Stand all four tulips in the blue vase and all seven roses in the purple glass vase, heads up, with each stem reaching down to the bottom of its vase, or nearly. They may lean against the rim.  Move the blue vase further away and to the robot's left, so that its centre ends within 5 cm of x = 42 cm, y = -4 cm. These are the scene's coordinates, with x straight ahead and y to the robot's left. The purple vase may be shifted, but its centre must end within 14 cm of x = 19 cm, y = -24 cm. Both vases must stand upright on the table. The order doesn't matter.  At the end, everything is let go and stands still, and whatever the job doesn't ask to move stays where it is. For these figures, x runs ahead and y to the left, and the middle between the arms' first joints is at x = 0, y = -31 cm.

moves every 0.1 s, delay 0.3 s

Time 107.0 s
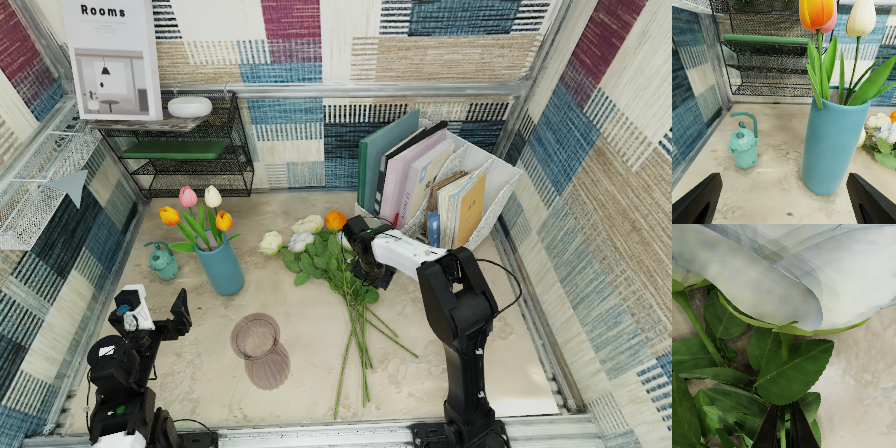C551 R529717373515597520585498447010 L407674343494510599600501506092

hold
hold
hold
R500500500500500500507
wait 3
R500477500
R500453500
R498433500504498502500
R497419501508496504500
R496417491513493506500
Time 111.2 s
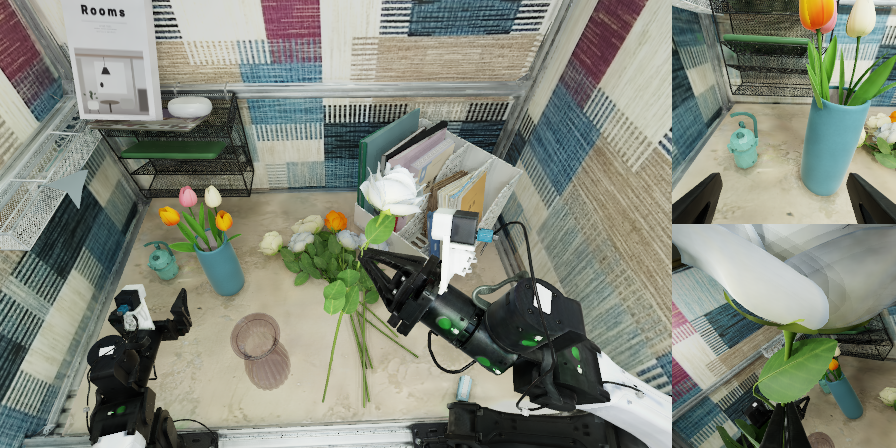C551 R509592311419480555540549577004 L407674343494510599600501506092

R494431470529493513500
R492453481526496511500
R490472490522498509500
R496482494516499508500
R495490497511499507500
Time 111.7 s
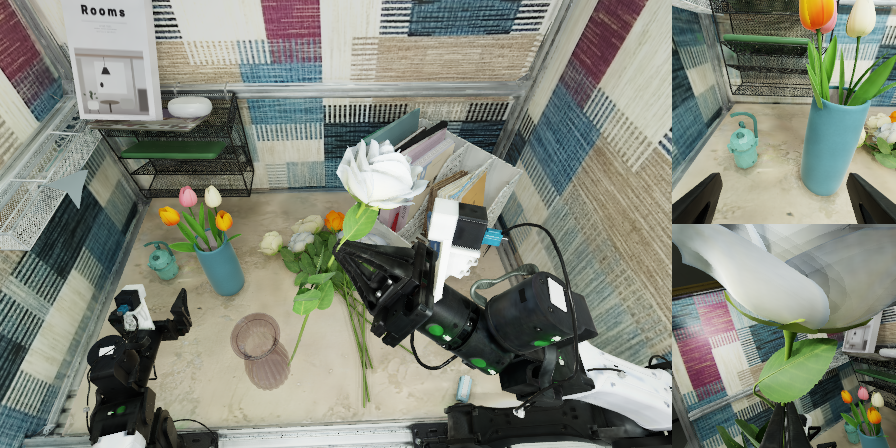C551 R500575301416460537527528592004 L407674343494510599600501506092

R496491497507498508500
R496492499505498508500
R498491499504498508500
R501489498504499508500
R503489498504499507500
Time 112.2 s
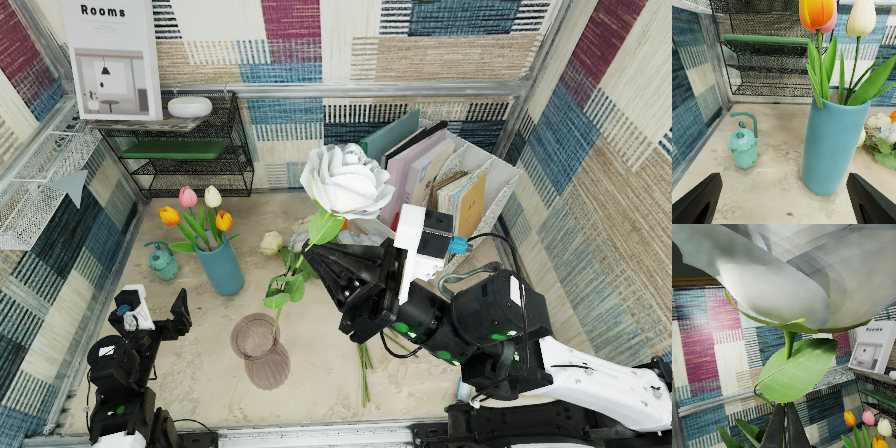C551 R492578303416456532527518595004 L407674343494510599600501506092

R506486497503499508500
R505486498503499508500
R503489498503499507500
R502491499503499506500
R504490498503499506500
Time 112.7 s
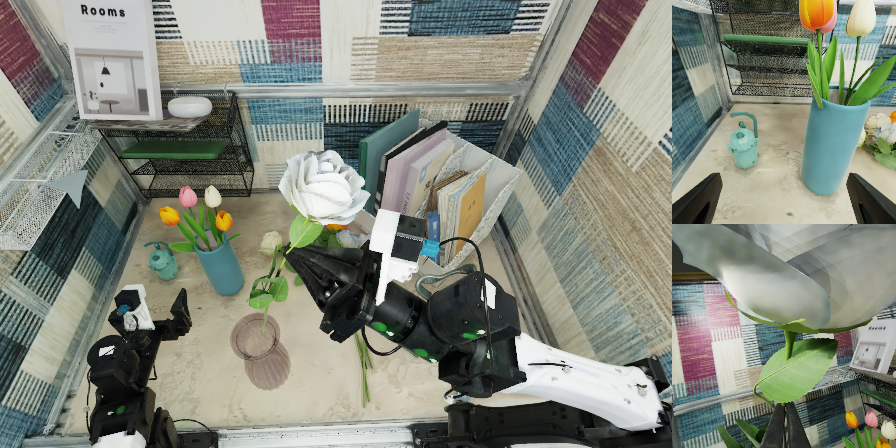C551 R489580304416455532527518595004 L407674343494510599600501506092

R507487497503499506500
R509485496502498506500
R510484496502499506500
R510485496502499506500
R510485496502499506500
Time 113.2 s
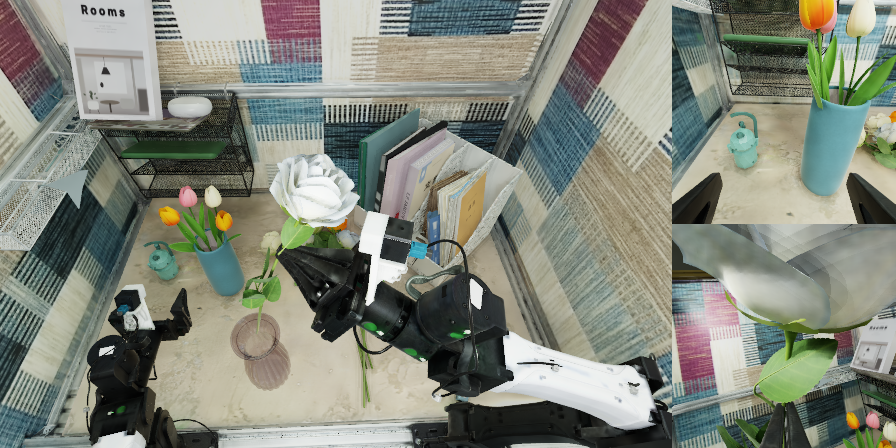C551 R487581304416456531527517595004 L407674343494510599600501506092

R509485496502499506500
R508488496502499505500
R507490497501499504500
R506493498
R504495499
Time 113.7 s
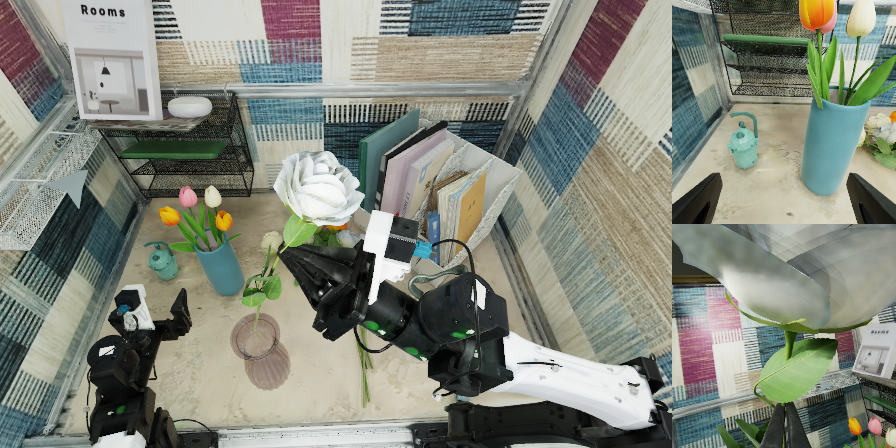C551 R488579304417452530525517595004 L407674343494510599600501506092

R503497500
R501498500
hold
hold
hold
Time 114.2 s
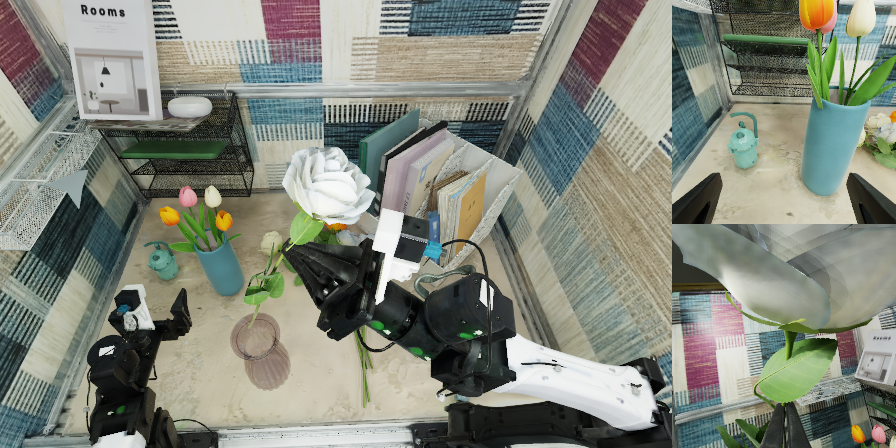C551 R489578303418450529524516596004 L407674343494510599600501506092

hold
R499502501
R499502501
R489511507498498496500
R478521513496495492500
R470528516495493490500
R464534518494492488500
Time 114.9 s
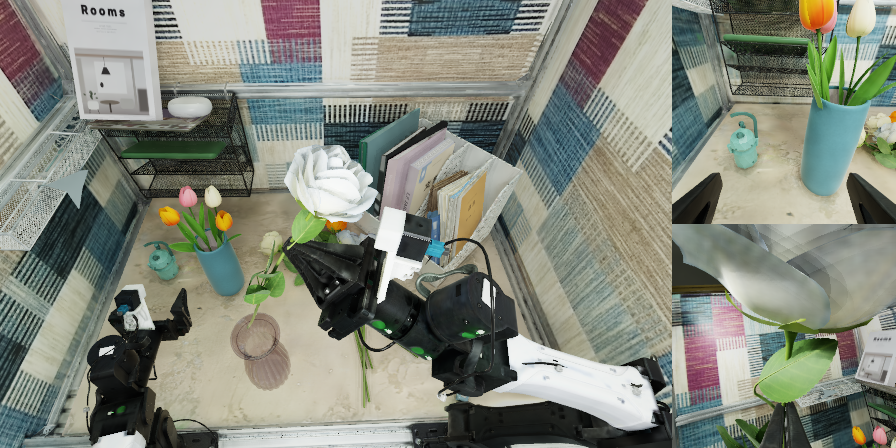C551 R489577304419450529524517596004 L407674343494510599600501506092

R463536518494493488500
R468533518494494489500
R470532517494496490500
R471532518494498490500
R475527515495499492500
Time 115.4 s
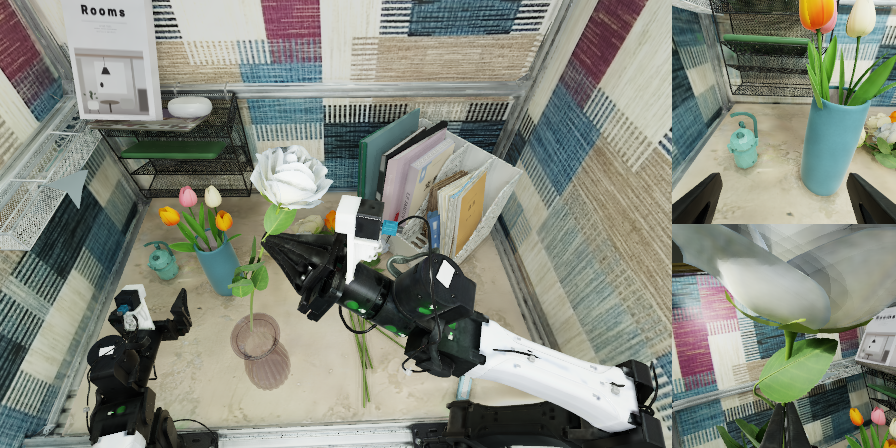C551 R479588313412462529522521595004 L407674343494510599600501506092

R474530516494500492500
R474532517494500492500
R477527515495500493500
R477531516494500492500
R478533515494500492500
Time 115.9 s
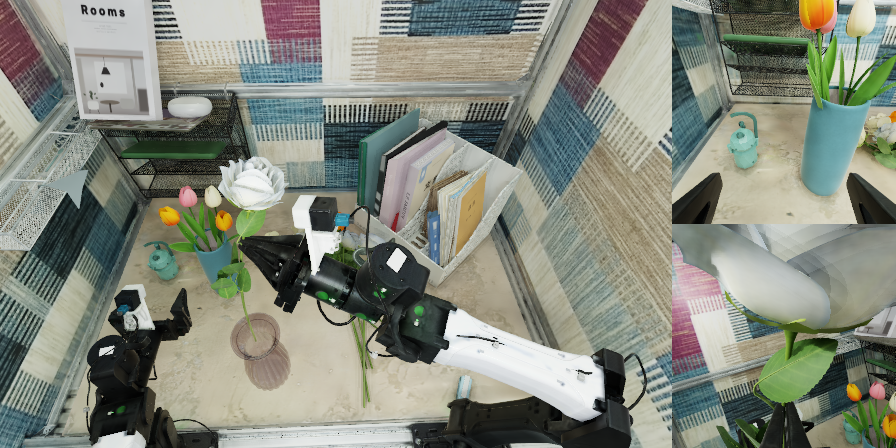C551 R468600320408475531525525594004 L407674343494510599600501506092

R481532514495500493500
R482538514495500493500
R483542514495500493500
R483546514495500492500
R486540511496500493500
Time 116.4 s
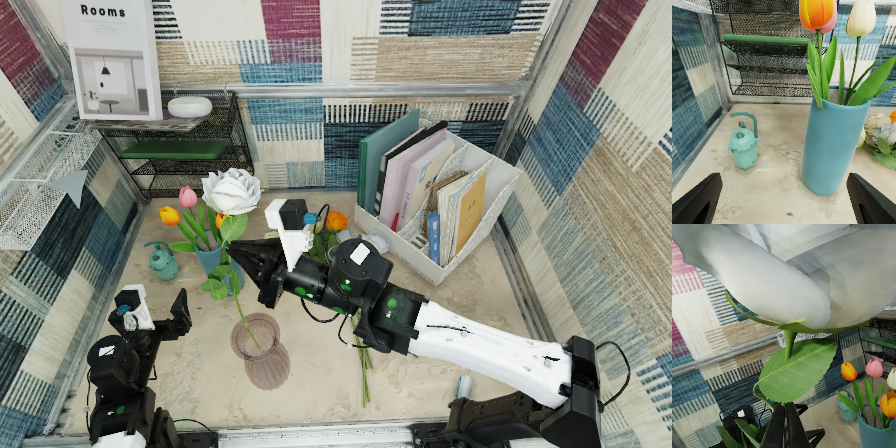C551 R462609325407484533527529592004 L407674343494510599600501506092

R488536509496500494500
R491530507497499496500
R491529507497499496500
R491530507497500496500
R491528505498500496500
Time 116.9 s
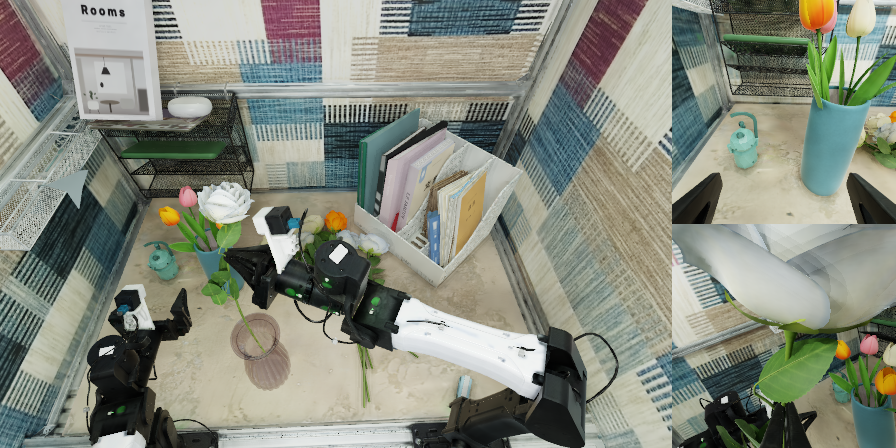C551 R458620329406493534530531590004 L407674343494510599600501506092

R493524504498500497500
R494521504
R494520505499500498500
R494521505
R494522505499500497500
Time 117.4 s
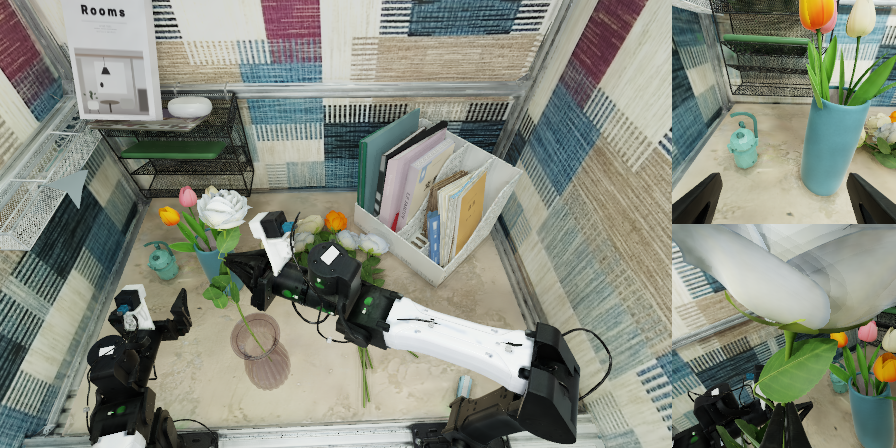C551 R457626331406497534531533589004 L407674343494510599600501506092

R495519503499499497500
R496516502
R496514501
R496514501
R496514501
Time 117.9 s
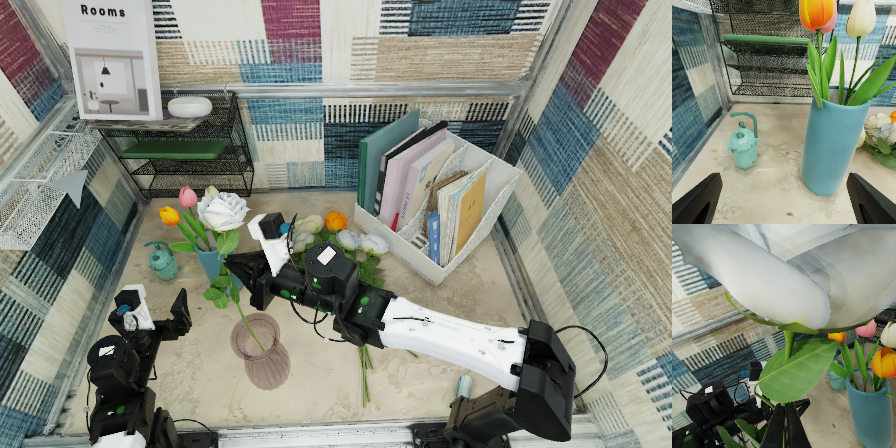C551 R456628332406498534532533589004 L407674343494510599600501506092

R496514501
R497513501
R498508500
hold
R501497500
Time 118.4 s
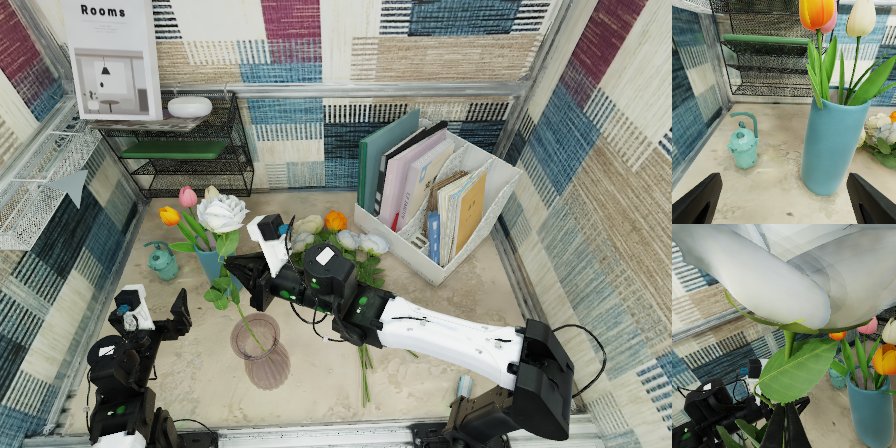C551 R455632332406500534532533589004 L407674343494510599600501506092

R501497500
hold
hold
hold
R500500500500501500517
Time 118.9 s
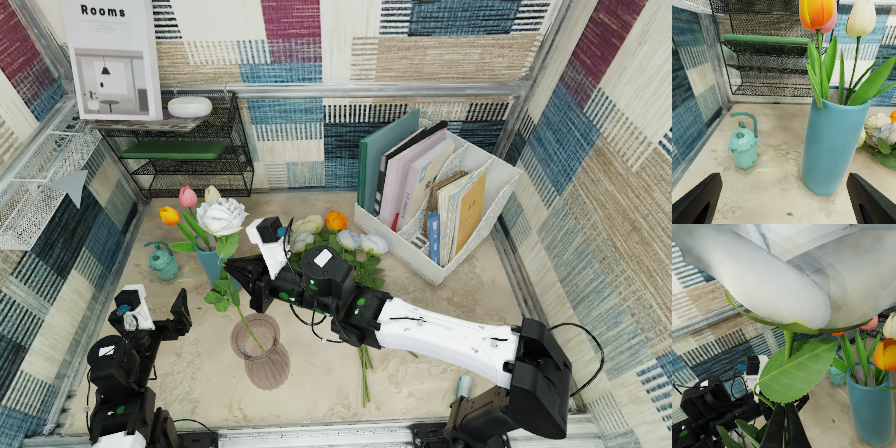C551 R455632332406500534532533589004 L407674343494510599600501506092

R500500500500501500517
R501500500500501500511
hold
hold
hold
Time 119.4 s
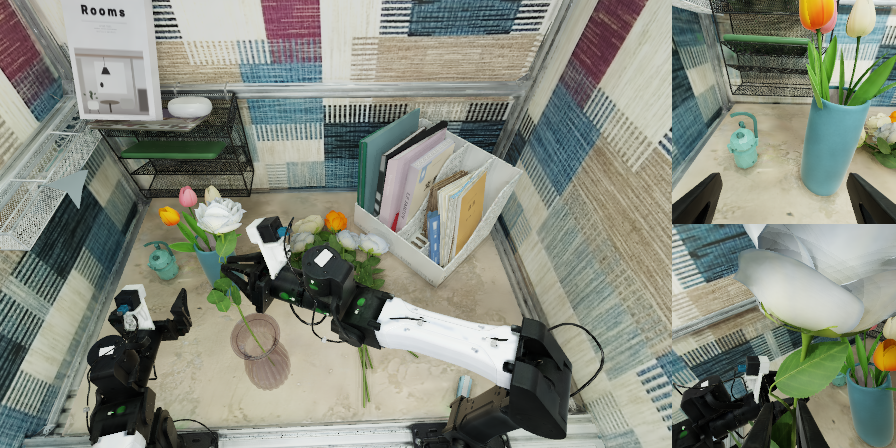C551 R455632332406500534532533589020 L407674343494510599600501506092

hold
hold
R515499495
R529499490
R541496485
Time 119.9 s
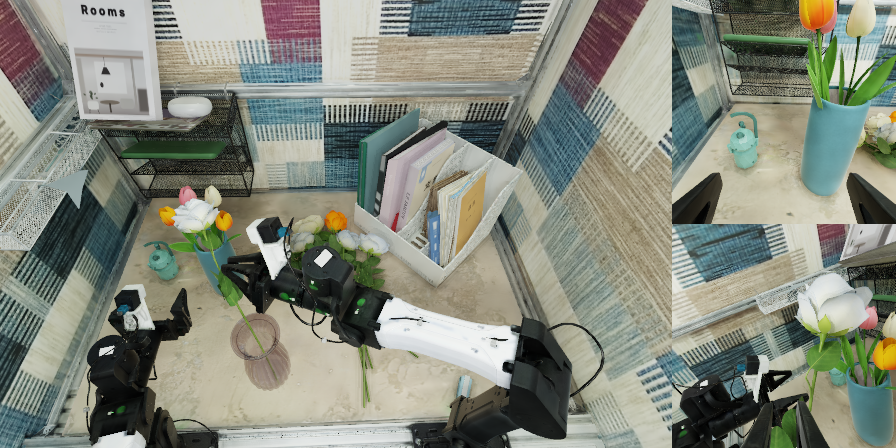C551 R455632332406500534532533589020 L407674343494510599600501506092

R533490488
R532491488
R532501487
R537509485497499496500
R531510492492502492500
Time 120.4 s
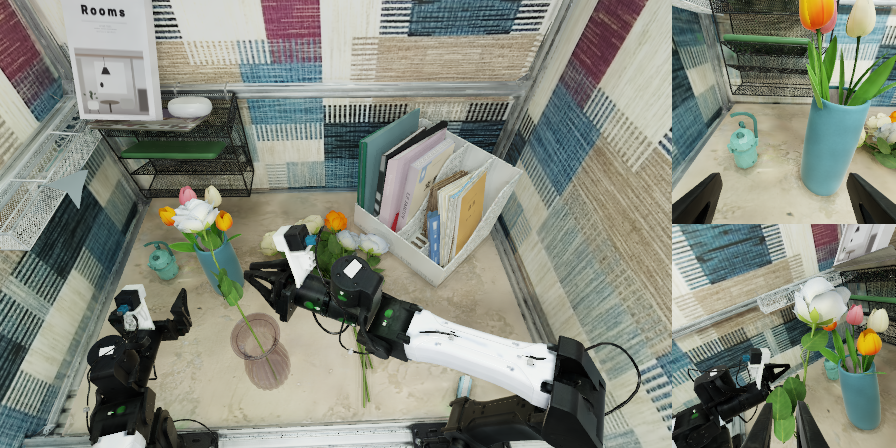C551 R468630328407497536533533589020 L407674343494510599600501506092

R522512500487505488500
R516524512482509484500
R516532522480512482500
R520536528480514482500
R521539531480515481500
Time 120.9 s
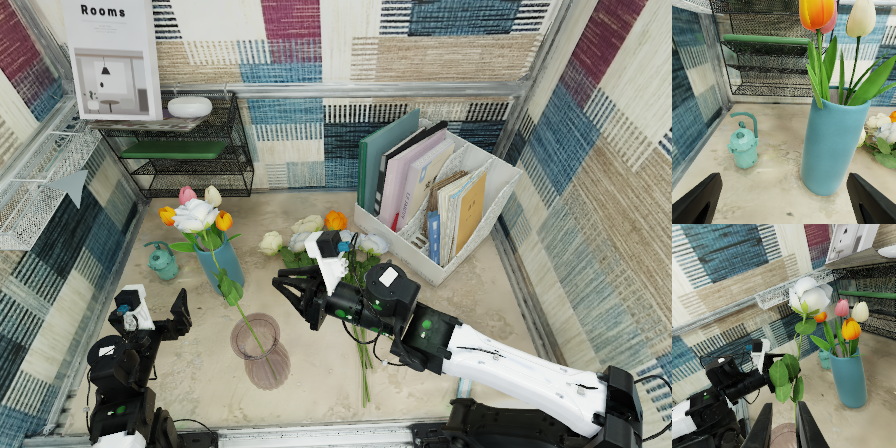C551 R479633327409509540540537584020 L407674343494510599600501506092

R515531522484511486500
R515530520485510487500
R517530521485511487500
R514522520488509489500
R516523522487510489500
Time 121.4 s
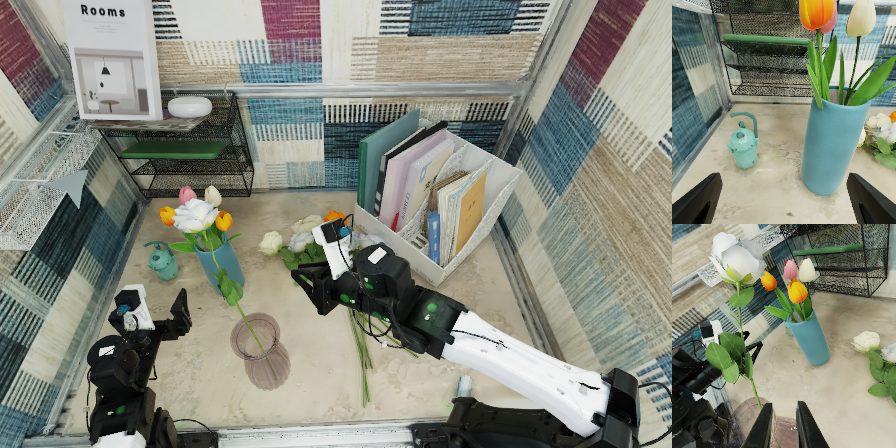C551 R486645336420534550560542568020 L407674343494510599600501506092

R518526522486511488500
R516522519488510490500
R517525520487510489500
R519527521486511488500
R516522520488510490500
